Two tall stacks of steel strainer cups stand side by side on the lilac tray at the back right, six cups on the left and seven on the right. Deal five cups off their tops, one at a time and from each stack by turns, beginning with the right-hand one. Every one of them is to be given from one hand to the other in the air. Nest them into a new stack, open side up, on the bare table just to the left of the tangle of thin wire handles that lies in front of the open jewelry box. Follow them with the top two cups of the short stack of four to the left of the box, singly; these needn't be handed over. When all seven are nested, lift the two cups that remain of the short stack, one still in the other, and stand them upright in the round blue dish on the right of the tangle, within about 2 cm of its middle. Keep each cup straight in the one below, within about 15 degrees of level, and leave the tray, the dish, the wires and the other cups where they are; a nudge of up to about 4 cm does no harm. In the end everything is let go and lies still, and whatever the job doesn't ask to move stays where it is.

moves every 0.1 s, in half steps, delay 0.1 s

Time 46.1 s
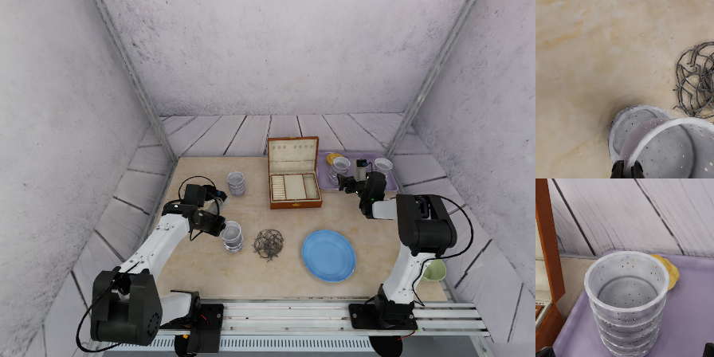C550 R582680409484529595599500516091 L453683348537588532587480456006

hold
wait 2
R494502527 L499516502499500498496
R490504555 L500532506500500494496
R488504571 L500546506500500494496
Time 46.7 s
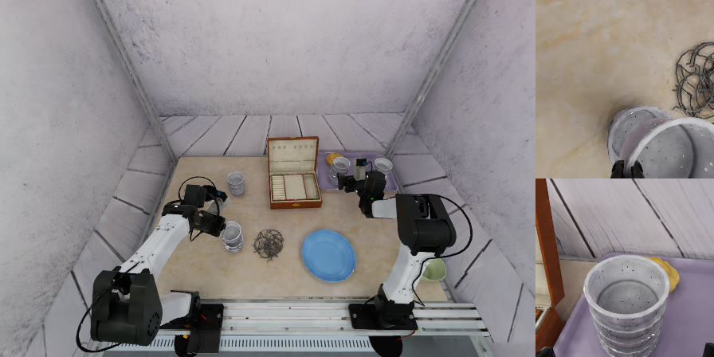C550 R581679413484527595599499517091 L453685348538587532587479456006

R490510566 L500554508500500494496
R492514556 L504546509
R493516554494502500500 L505538512
R495518538494502500495 L505522512
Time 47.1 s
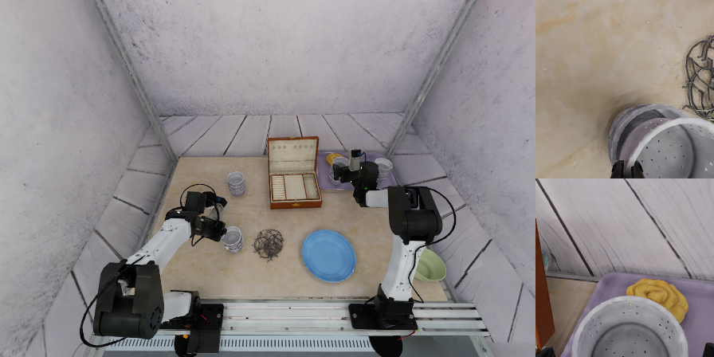C550 R580678425484525596599499517091 L453692348540586532586476456006

R498518520492502500495 L505522504
R501518502491500502500 L503514503
R502516499494500500500 L503508505
R502514499 L501508502
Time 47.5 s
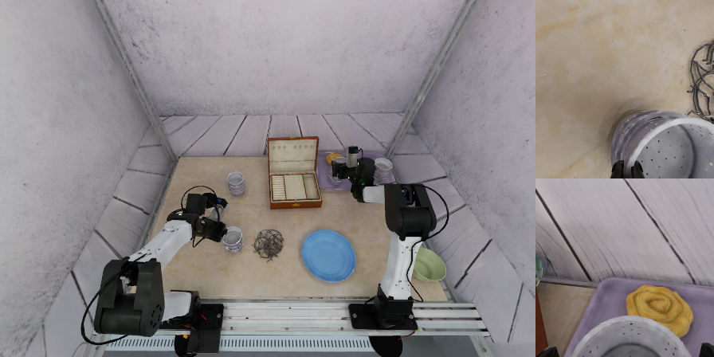C550 R579679428484526595599499517087 L453694349540586533586477455006

R502514499 L504508501
R502512499 L502508499
R502510499 L502508499
R502506499
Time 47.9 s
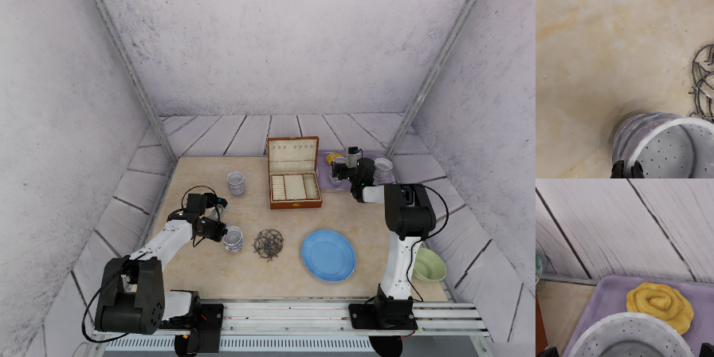C550 R579680427484527595599499517087 L453694349540586532586477456006

hold
hold
hold
hold
R500500500500500500479 L500500500498500499522
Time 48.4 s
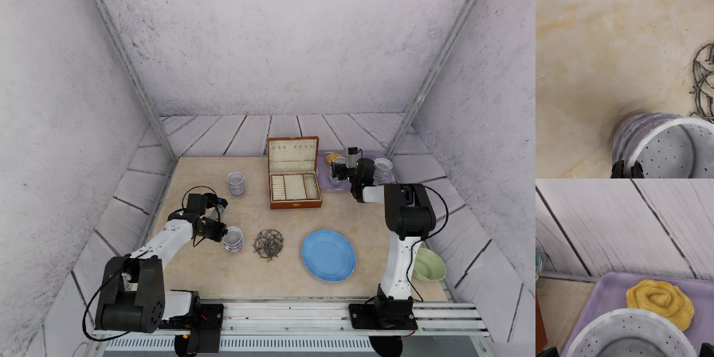C550 R579681427484528595599499517087 L454695349540586532586476456006

R500500500500500500479 L500500500500500500522
R500500500500500500489 L500500500500500500516
R500500500500500500491
R500500500500500500491
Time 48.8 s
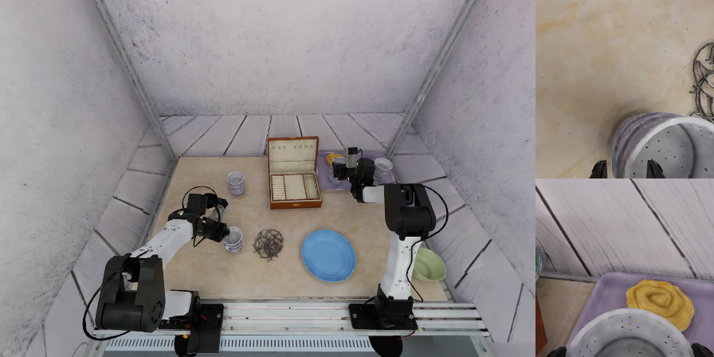C550 R579681427484528595599499517076 L454695349540586531586476456026

R500500500500500500491
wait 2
R500476500 L500472500
R500452500 L500448500
R501426496 L517424507500504500500
R501402490 L535408514504508501500
R506400450506494500490 L577410520502518501500
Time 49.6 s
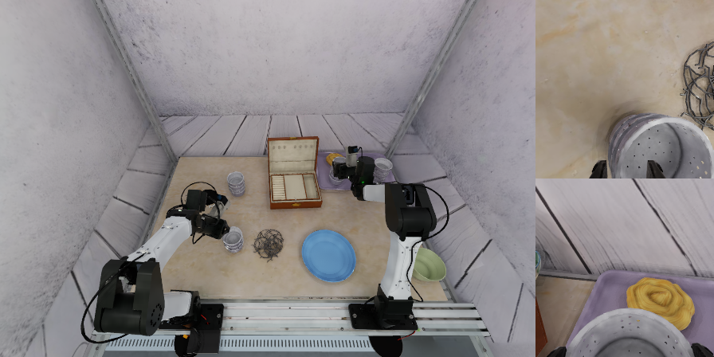C550 R579679427484532593599500516076 L456686351541585532585477453026

R511408412508488500490 L606420522499522502500
R494440369506480500490 L623428529496526505500
R473472349504474499490 L625434536496524507500
R425486356504470499490 L621436541497522510500
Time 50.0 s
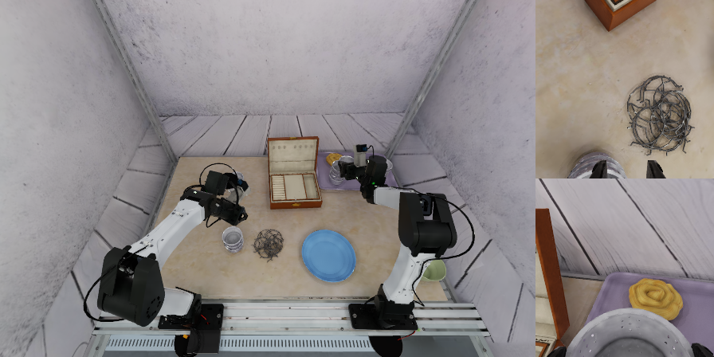C550 R581670411480532593598502520076 L478672356548584526574476437026

R389482371509466498490 L621436541500524508500
R364474386513464498490 L623446543499524510500
R358472393515466498490 L625456544499526510500
R364476395515470500490 L612476538497522512500
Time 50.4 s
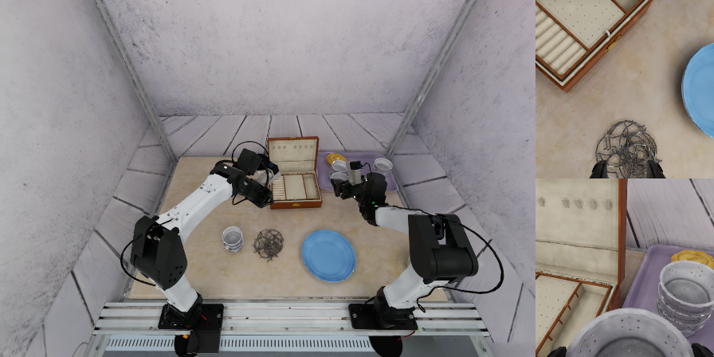C550 R562672391464533587593503537076 L503661364552583519563478425026

R371480397515476500490 L597492532497520512500
R379484399512480501490 L551506517497512512500
R384484402512484501490 L517510507497506512500
R402484414510488503490 L490510499499502510500
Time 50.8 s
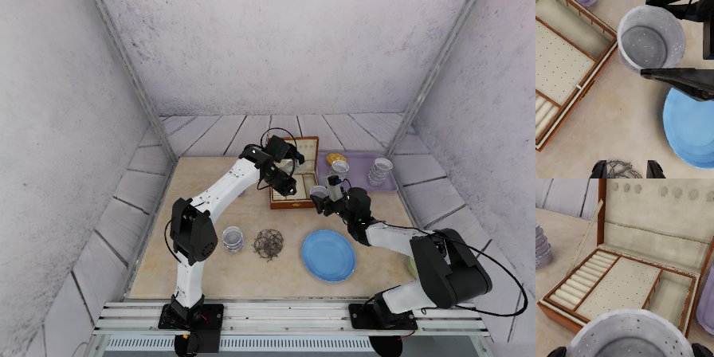C550 R538673374449532580585500553076 L518660368553584513556477420026

R418484424509492505490 L489504503502502509500
R459484455509500505490 L490502505502502507500
R488482476509504505490 L491502508504500507500
R509480492507508506490 L491502508505500505500
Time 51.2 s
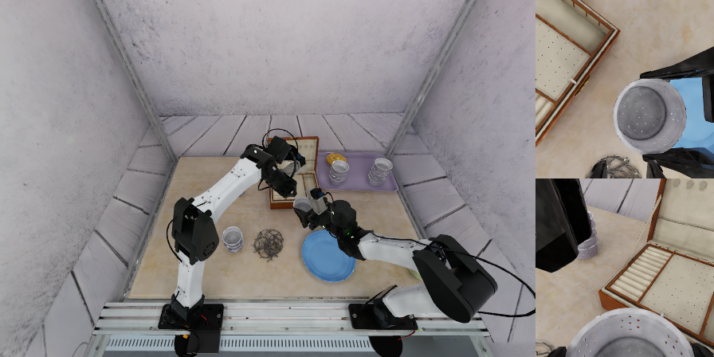C550 R525674365444532576580499560076 L517660367552585512556477421026

R510480495507506506490 L491504508505500505500
R512480495507504506490 L493502509503500505500
R510482495507504506490 L496502507
R508482494507502506490 L496502505
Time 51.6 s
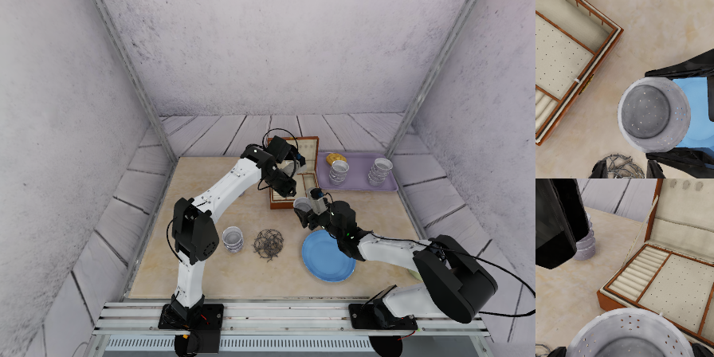C550 R526673365445532577581499558076 L517660368550585513556479420026

R506482493507502506490 L498504501
R507482496507502504490 L498504499
R503488497505502504490
R502494499
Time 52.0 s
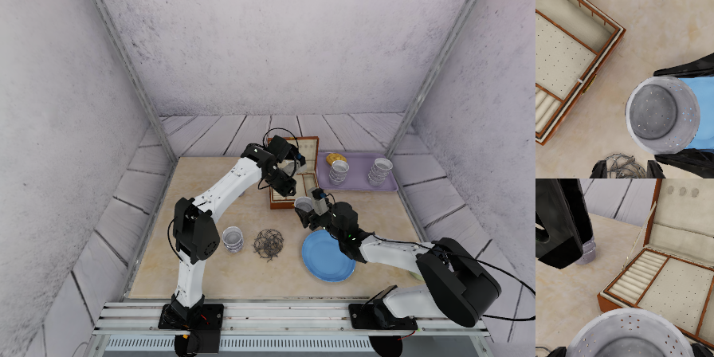C550 R527671364445528579582499557076 L516660368550586514556480420026

hold
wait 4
L514520502
L529538502
L539552503
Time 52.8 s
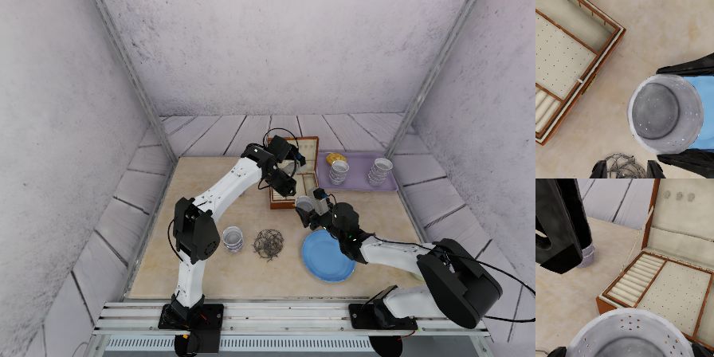C550 R527671364446527579582500557076 L517661369549586514557480420026

L542556506
L544550506
L543542510
L532528511505498495500
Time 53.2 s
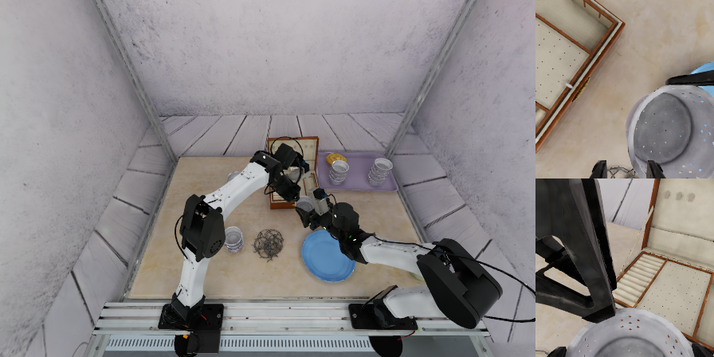C550 R527671364446527579582500557076 L522671369548587512556479420026

L524518509503498497500
L517506507
L513500504
L512496503
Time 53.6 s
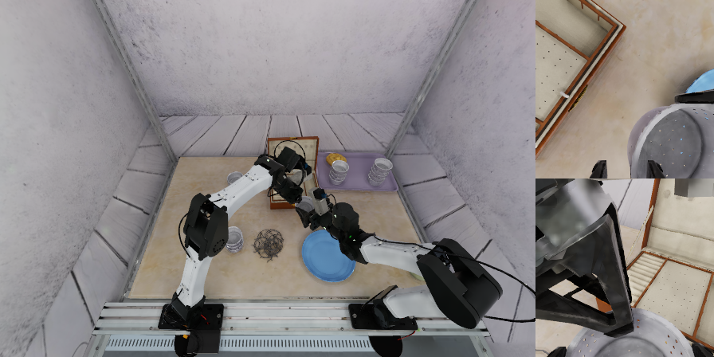C550 R527671364446528579582500557076 L523674370548587512556480420026

L512496503
L512496503
L510496503
L508494500
L506494502
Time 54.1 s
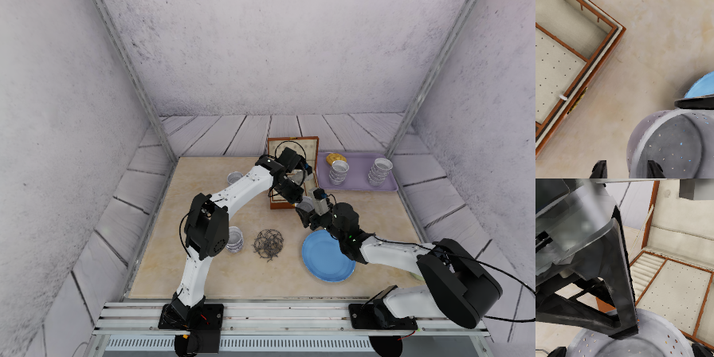C550 R527671364446528579582500557076 L524674370549586513557480420026

L502494501
L502496501
L499496502
L500496500
L500496500
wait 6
L500498500502500499475
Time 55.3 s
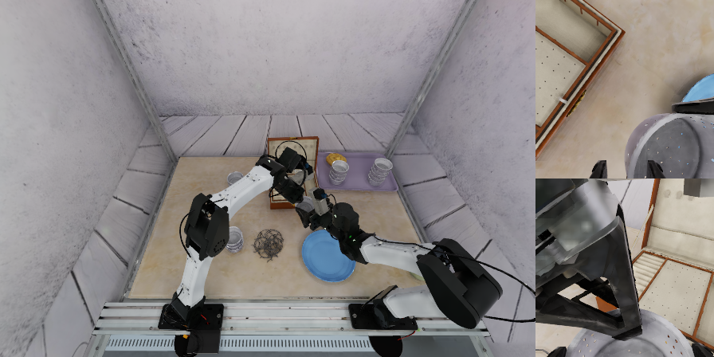C550 R527671364446528579582500557076 L525674370549586513557480420026

L500498500502500499475
L499498502502500501491
L496500501502502501495
L496500501502502501495
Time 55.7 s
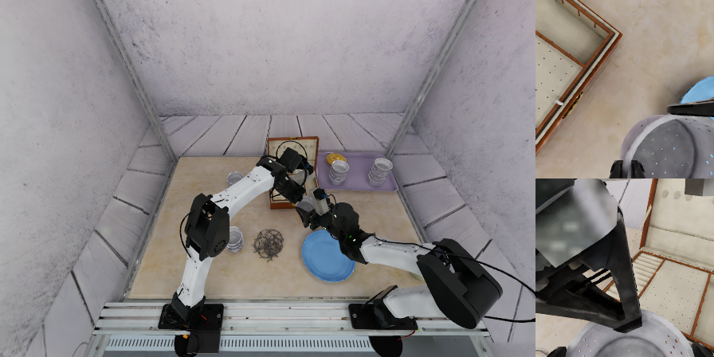C550 R527671365447528580583499556076 L526673370550586513557479421007

L496500499502502501495
L496500499
L496500499
hold
L496500499
R498498499500498500518 L496498499
R498498499500498500518 L496498499
R498498501500500500513 L494498498
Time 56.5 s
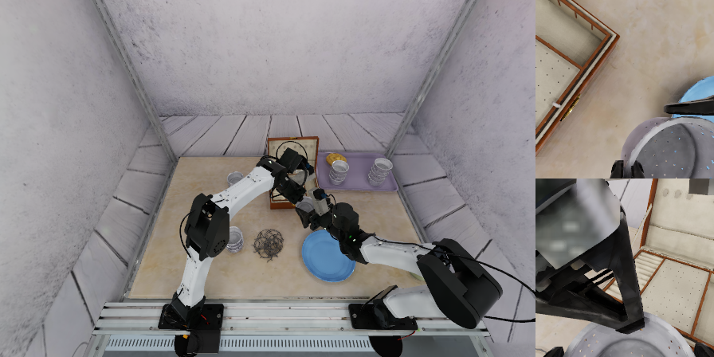C550 R527671364446528579583499556091 L526674370550586513556480419006

R499498502 L496496499
L498494499
L499492498
R514498481 L484492520
R528498460 L470494541
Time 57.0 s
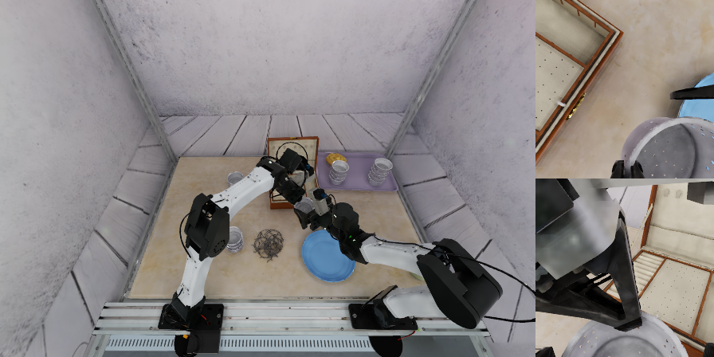C550 R527671364446528579583499556092 L525674370549586513556481419006

R555502453500504500500 L450492552498496499496
R575522455497508497500 L441496552499496498496
R604542494491520495500 L420510504494492500496
R625550527490528493500 L399514461492486500496
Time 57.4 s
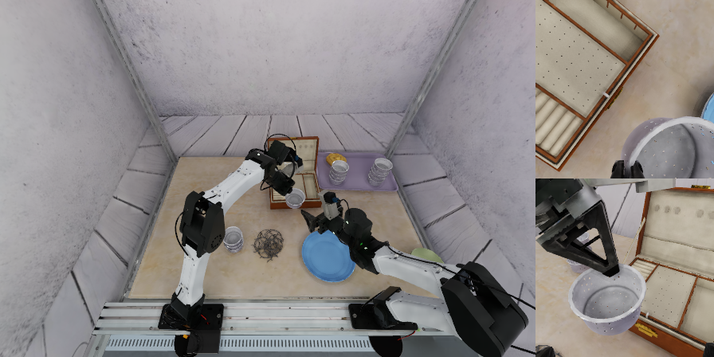C550 R537666359449522583585499552092 L513672379547586518562482423006

R636550549489534495500 L381508429494480498496
R637550552489532495500 L380482432502476494496
R631548552491530495500 L382474448507472491496
R630536554497530495500 L380482453506470493496
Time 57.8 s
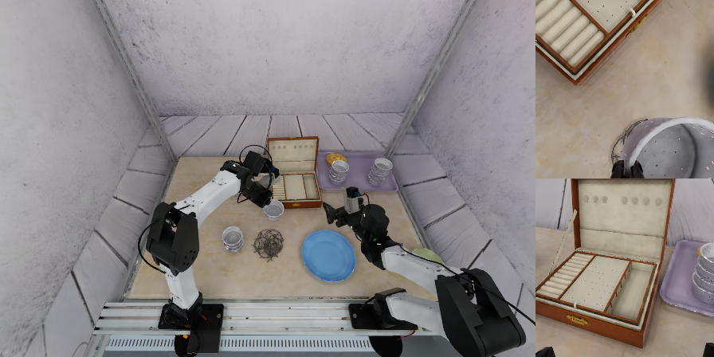C550 R562672369470528591595502531092 L490673365543588520571481432006

R629518560501530496500 L377498450501468496496
R628502568505530495500 L375504443499468498496
R632496571507530496500 L379510445498466499496
R632500571508530494500 L383514444496466499496
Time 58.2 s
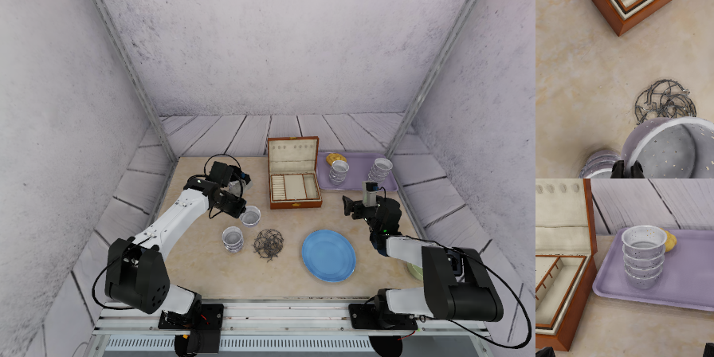C550 R585676379490530595599502510092 L467671356539587530583482447006

R634510570505532495500 L410534451494478500496
R634512570504534495500 L432550460492490500496
R631512579504538495500 L470548475492502500496
R629512589504542495500 L495534490493506496496
